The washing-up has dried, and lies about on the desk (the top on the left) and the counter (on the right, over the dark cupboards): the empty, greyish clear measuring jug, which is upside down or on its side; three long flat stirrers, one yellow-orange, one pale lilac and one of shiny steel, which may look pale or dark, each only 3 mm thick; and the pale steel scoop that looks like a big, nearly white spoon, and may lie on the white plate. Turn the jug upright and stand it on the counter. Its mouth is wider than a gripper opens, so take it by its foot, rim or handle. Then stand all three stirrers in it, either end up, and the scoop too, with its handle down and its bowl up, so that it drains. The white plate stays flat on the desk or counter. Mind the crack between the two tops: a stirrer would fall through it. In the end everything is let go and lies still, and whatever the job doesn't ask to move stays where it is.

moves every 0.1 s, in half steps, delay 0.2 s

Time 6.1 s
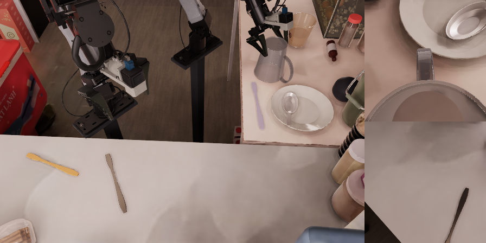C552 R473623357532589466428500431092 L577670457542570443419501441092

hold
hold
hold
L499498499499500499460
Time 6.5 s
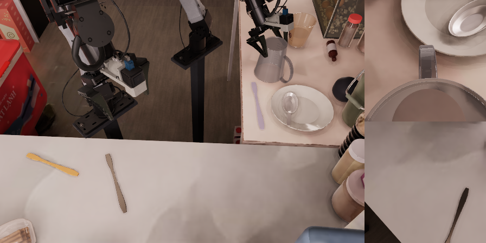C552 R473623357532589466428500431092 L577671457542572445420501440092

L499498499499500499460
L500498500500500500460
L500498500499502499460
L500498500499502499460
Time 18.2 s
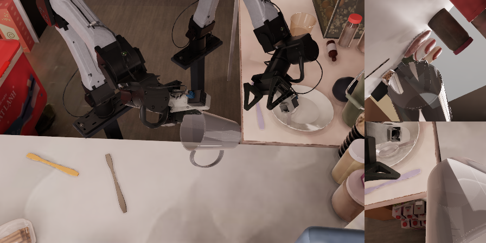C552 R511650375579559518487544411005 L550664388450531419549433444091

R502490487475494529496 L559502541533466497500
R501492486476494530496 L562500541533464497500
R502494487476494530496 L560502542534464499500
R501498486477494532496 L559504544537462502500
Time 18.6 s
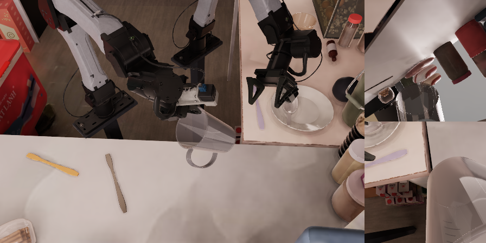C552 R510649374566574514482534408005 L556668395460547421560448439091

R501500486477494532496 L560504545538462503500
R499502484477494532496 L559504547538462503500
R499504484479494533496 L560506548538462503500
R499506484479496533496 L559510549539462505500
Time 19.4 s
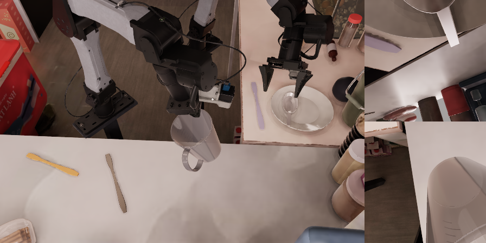C552 R509651373529596504479511403005 L571670407481574436580474446091

R496520484480500532496 L555538558545458511500
R496524484483500529496 L553534555543460509500
R498520486485502522496 L540530547534468507500
R501520489487502515496 L534526540529474506500
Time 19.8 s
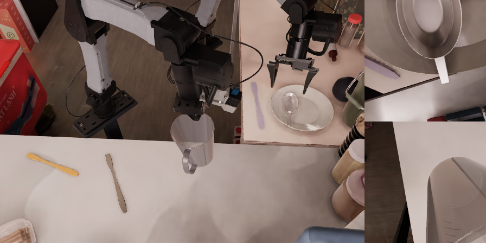C552 R508654373513599499481501402005 L577672412486584447588486454091

R500518492490500509496 L525524537524478505500
R500520494493500507496 L523522534521480505500
R502524496494500505496 L518520532520480507500
R499528499495500507496 L517520531520482507500
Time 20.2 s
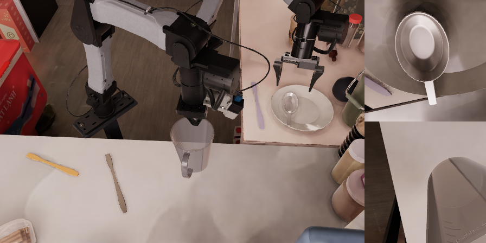C552 R507657371502600494481495402005 L583674416490589457592492462091

R494532503497500511496 L516520529518482505500
R493534504497500511496 L514520530518482505500
R494534503498500510496 L513518532517484506500
R494528503498500507496 L511518527514486506500
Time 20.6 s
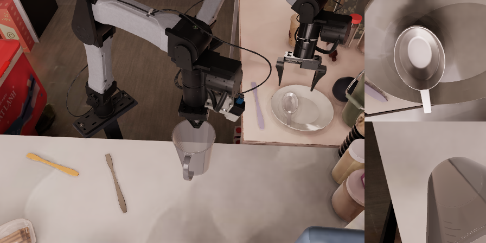C552 R508659370502600492481492402005 L585675417491591461594495466091

R494522503498500507496 L509516524513488505500
R493518504498500507496 L503516521510490505500
R493516504498500507496 L503514521510490505500
R494516505 L502516520510490505500
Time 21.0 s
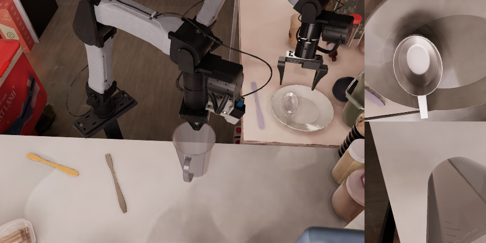C552 R508661370500600491481491402005 L586675418491593463595497469091

R494516505 L502516520510490505500
R496514504 L502514517508492503500
R497508500 L501512513506494503500
R499504499 L500508508
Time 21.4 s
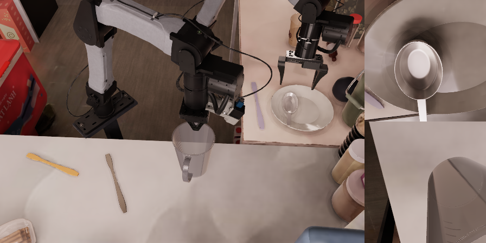C552 R508662371498600491482491402005 L586676419491593465596498471091

L496506504
L494506503
L494504503
L494504503
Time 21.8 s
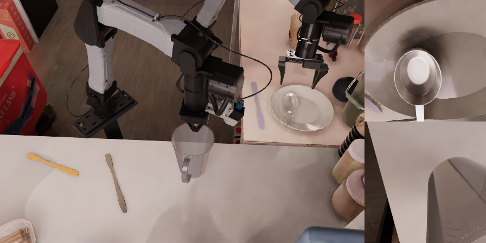C552 R507663371497599490482490402005 L587676421492594466596499473091

L494504503
L494504503
L496504501
hold
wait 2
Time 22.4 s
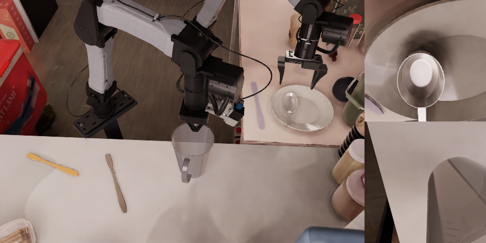C552 R507663371497599490482490402005 L586677421491594467596500473091

hold
R501516501 L499522499500502500472
R503530500 L497540497500504500472
R499528501500500500496 L496542498500504500486
R499528501 L497540494
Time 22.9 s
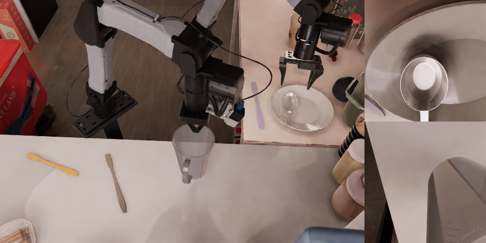C552 R508665370498599490481490402005 L586679421490594467596501473071

R499526501 L499534493
R499524501499498499496 L499532490
R499518501 L499526493
R497510503 L500522492
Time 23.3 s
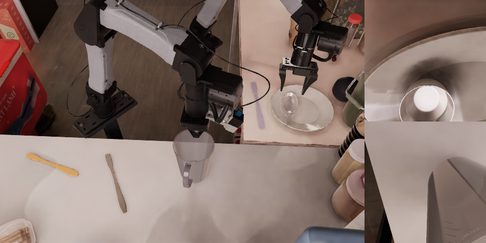C552 R508670370498599490482490402005 L585685422490594468596501473064

R499510501 L500520492
R499510501 L499520490
R499510501 L499522490
R499510501 L499520490
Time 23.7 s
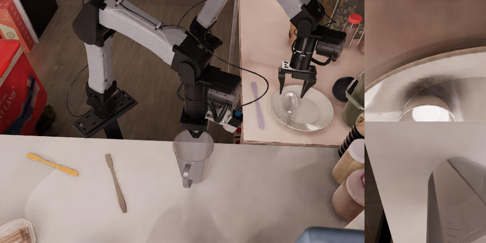C552 R508670371498599489482489402005 L585689422490594468596501473064

R500510500 L499516490
R500510500 L498510491
R499510501 L499506490
R499510501 L499504490
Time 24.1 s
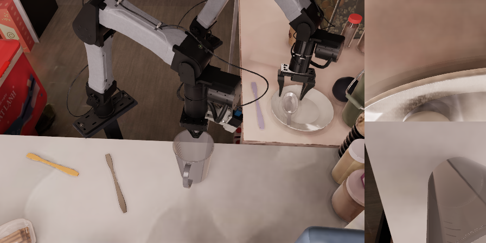C552 R508670371498599489482489402005 L585691422490594468596501473064

R499510501 L499504490
R500510500 L499504490
R500510500 L498504491
R499510501 L496502493
R500510500 L499502496
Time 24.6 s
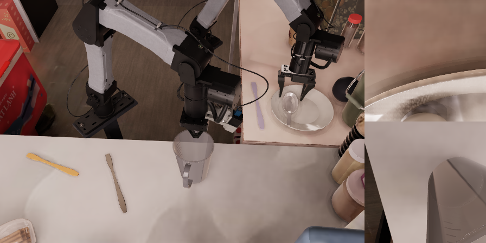C552 R508670371498599489482489402005 L585691421490594467596501473064

R497510500
R499510501
R499510501
R499510501503500500540 L499502499500500500460
R499510501503500500540 L499502499500500500460
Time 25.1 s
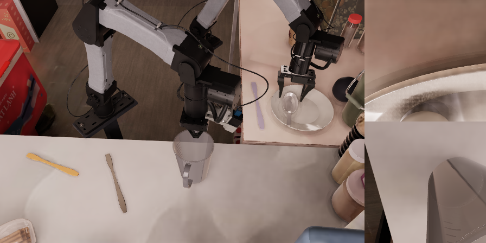C552 R508670371498599489482489402005 L585691421490594467596500472063

R496508501504500502526 L501498499500500500460
L501498501500500500460
L501496501500500500460
hold
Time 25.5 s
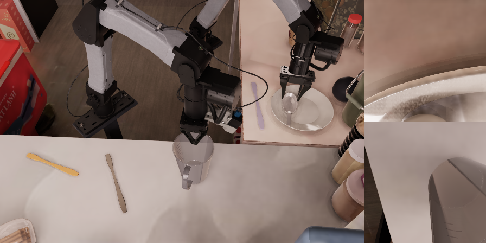C552 R508671371498599489482489402045 L585692420490594467596501472045

hold
hold
hold
hold
L504498499
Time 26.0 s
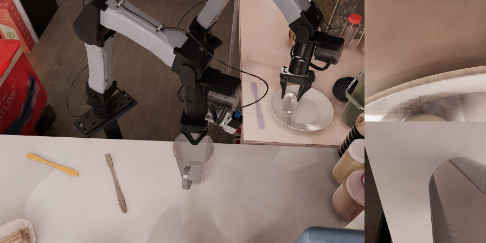C552 R508672371498599489482489402046 L585692420490594467596501472045

L504498499
L504498499
L504498499
L504498499
L504498499
L503498500
hold
R503454503497500500500 L501456499
R504410507494500500500 L501414499499502496490
R495390491495512494500 L502388487496514484490
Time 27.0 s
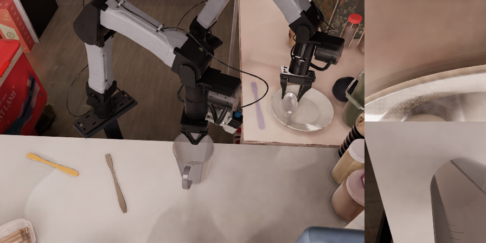C552 R507671371497600491483490402046 L585692420489594468596502472045

R483394475495522491500 L500374476496526471490
R459428461499532493500 L493378469496536466490
R447450448499540493500 L490386463495540462490
R455466460499534493500 L493416474496532469490
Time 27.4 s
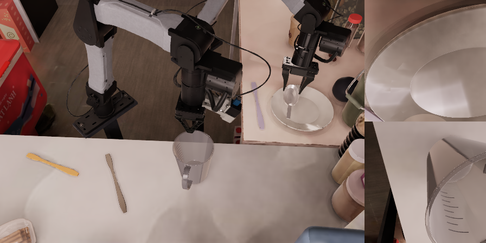C552 R504658371494600492478491403046 L584681419488595472594501466045

R455470463499534493500 L490426480499532469490
R451474461500536492500 L487424477500534470490
R459474467499532493500 L488426478498528472490
R454482464499534493500 L489420473496530469490
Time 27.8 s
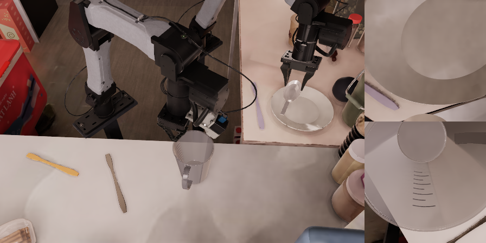C552 R495657363491600496460493408046 L582672415495596474586491449045

R449490462500536494500 L486420475499532469490
R456492470500530494500 L485424478497528470490
R450504469500532497500 L484424474494530470490
R446518471504534499500 L483426475497530470490
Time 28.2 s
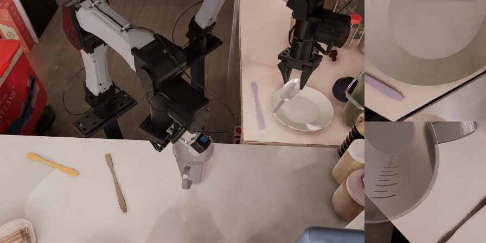C552 R487657355491600500444495417046 L580665410501597476575484436045

R450522475504530499500 L484426477497528473490
R449530471504532499500 L481426474497530470490
R450538469506532500500 L479430474497530470490
R452542471507532502500 L477432475498528472490
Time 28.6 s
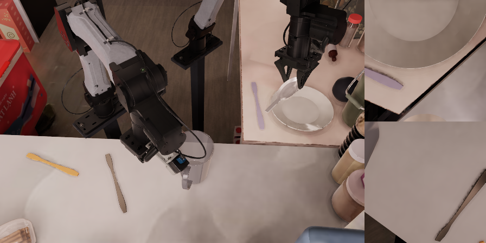C552 R479659350491600504432497426046 L577660406505597476564478426045

R450552469508532503500 L477432475498528472490
R453560470508532503500 L479434474498528472490
R450564469508532503500 L477438472498528472490
R450566472508532503500 L474444472500528473490
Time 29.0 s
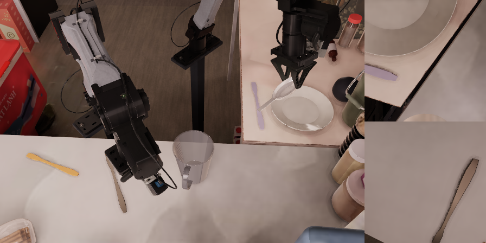C552 R470666342492599507420498440046 L573653400513596475548472417045

R450566472508532503500 L474450472500528473490
R452566474510532502500 L474452472503528473490
R468548486508522503500 L484466482502520479490
R486526499507512502500 L479464474503524476490
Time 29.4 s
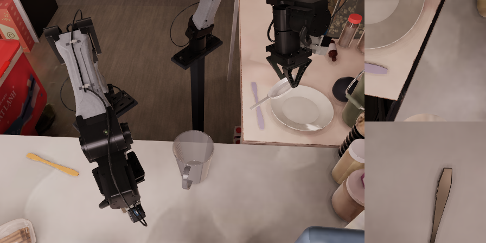C552 R461676336493599512411499454046 L569646394520594473531467411045

R498510504503506500500 L469464463504528472490
R503504506 L457454450504536466490
R503504506 L449454447505540463490
R503504506 L451458450506538462490
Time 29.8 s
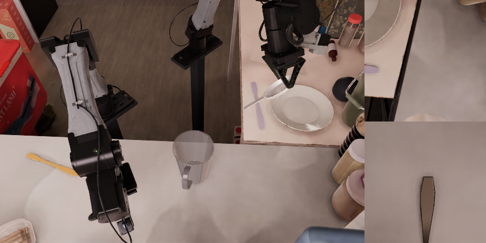C552 R458680334493599515408500460046 L564641388526592470515465407045

R501504504 L453460451506538462490
R500502503 L472472469506526471490
L470472470506524471490
L462470464506526468490
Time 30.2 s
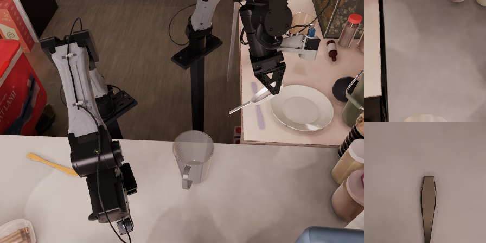C552 R458680335493599516408500461046 L555636379532588465491466406045

L470474470503522473490
L459474467503526470490
L456472464503526468490
L469472469501520472490
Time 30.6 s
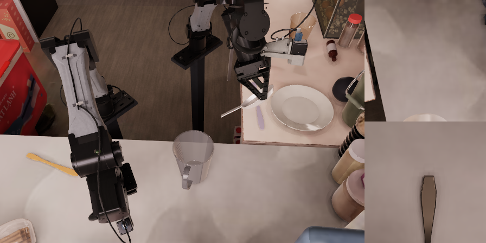C552 R458681335493598516408500462046 L547633372538584461472471409045

L458476466500524470490
L454478464501526469490
L463478469501520472490
L454480464501522469490
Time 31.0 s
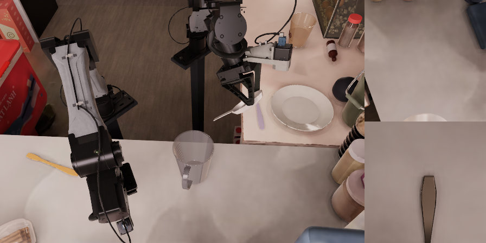C552 R458681335493598516408500462046 L540631366542579456456476413045

L448482464502524466490
L459480473500520470490
L453480470499522469490
L456480470497520470490
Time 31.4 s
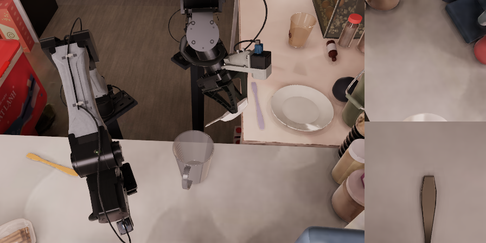C552 R458681335493598516408500462046 L530630360546574451442483420045

L457486471500518470490
L470496482504512478490
L477496483501510480490
L482490486498508480490
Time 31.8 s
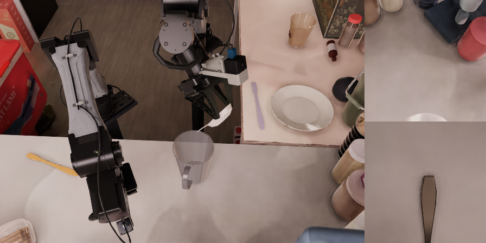C552 R458681335493598516408500462046 L523628355548568445432489427045

L481488488497508481490
L479492495501508483490
L483490499501506486490
L486488499499506487490
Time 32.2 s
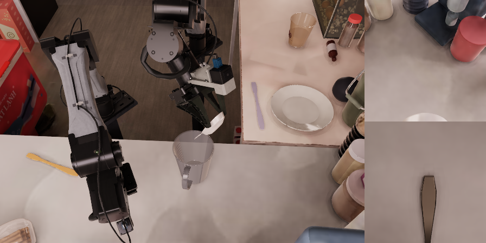C552 R458681335493598516408500462046 L518629351549565442427495432045

L486490497499504487490
L485494498501504489490
L486490497499504487490
L492492497499502490490
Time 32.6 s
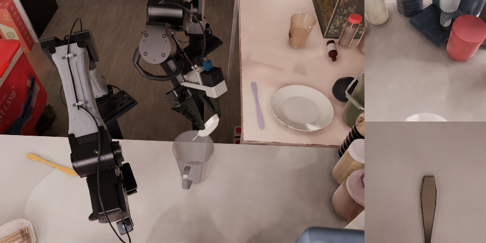C552 R458681335493598516408500462046 L516629350550563440424498435045

L496492498499502493490
L499492499
L499492499
L499492499
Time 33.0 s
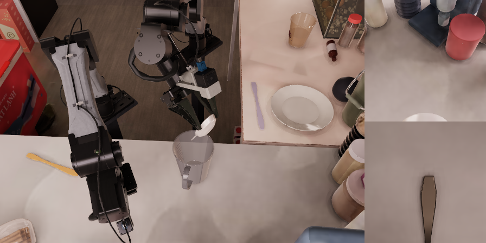C552 R458681335493598516408500462046 L514629350550562440423501437045

L499492499
L499494499
L499496501
L499496501
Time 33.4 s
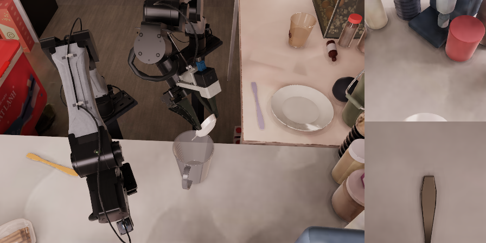C552 R458681335493598516408500462046 L514629349550561439422501437045

hold
hold
hold
R499528501 L498522504
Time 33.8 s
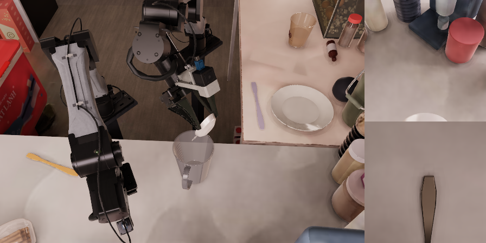C552 R458681335493598516408500462046 L514628349551560439423502437045

R496556504499502501500 L495542507
R492568510 L492554518
R491566511506502503500 L493536525
R491560508506502503500 L493524528491498502490
R491562508507502505500 L495524527490496504490
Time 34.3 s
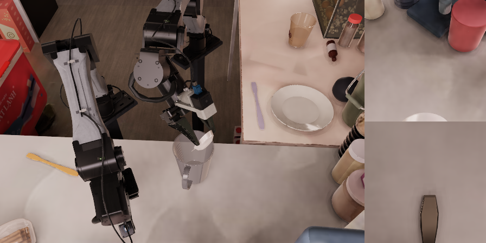C552 R458687335494599514408500462046 L513641348552562441422505437045

R491554511510502505500 L499510523491496502490
R490540512510502505500 L498516521493496504490
R492528510508502503500 L498514518490496504490
R493522507507502505500 L496512517490496504490
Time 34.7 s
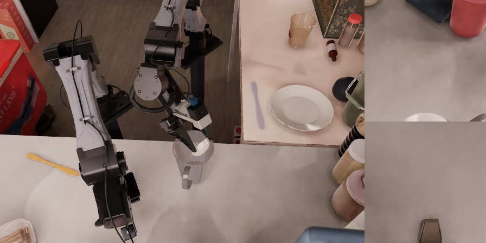C552 R458694335494599513408500462046 L512653351552562441422506438045

R494522505507502505500 L499494514490496504490
R493522504507502505500 L499488511491498505490
R493522504507502505500 L501484510488496505490
R494518505506502503500 L499484511488496505490
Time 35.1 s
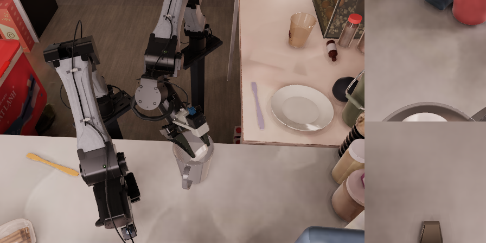C552 R457695335494599513408500462046 L511661352552562442422507438045

R494512503 L498484510490496504490
R496512504 L500480508490498504490
R497512503 L500476506488498505490
R497512503 L500478508491498505490
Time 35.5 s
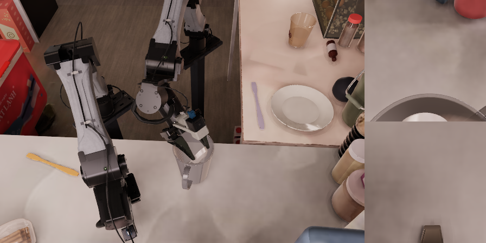C552 R457696336494599514408500462046 L511665353552562441422506437045

R497512503 L500482508493498504490
R497512503 L500484508493498504490
R497512503 L500484508494498505490
R496512504 L500484508496498504490
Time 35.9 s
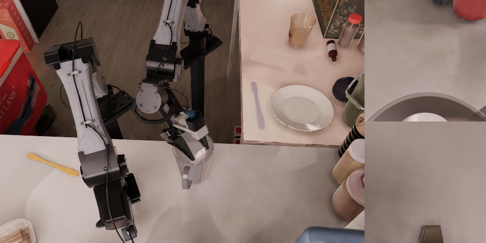C552 R457696336494599514408500462046 L510665353552561440422505437045

R497512503 L500484508496498504490
R497512503 L500484508
R497512503 L500484508
R496512504 L498484504
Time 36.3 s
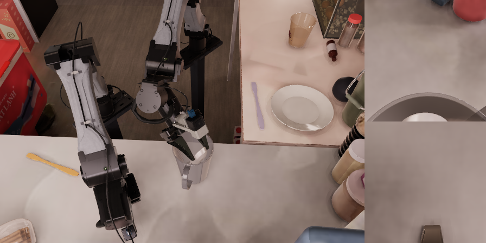C552 R457696336494599514408500462046 L510666354552560440423504437045

R496512504 L499484501
R496512504 L499486501
R497512503 L499488501
R497512503 L500492500
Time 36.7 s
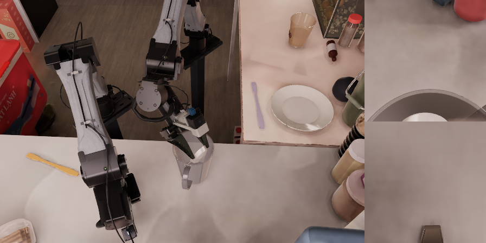C552 R457696336494599514408500462046 L510665354552560440423503436045

R497512503
R497512503
R496512504
R494512503504502502460 L499502499501500501514
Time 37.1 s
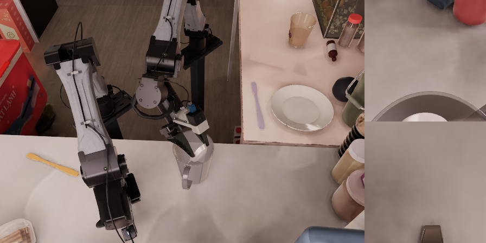C552 R457696336494599514408500462046 L510663354552560439423502436045

R496512504504502502460 L499502499501500501512
R497512503504500502477 L497500497500500500510
R497512503504500502486 L499498496
R497512503504500502486 L499498496
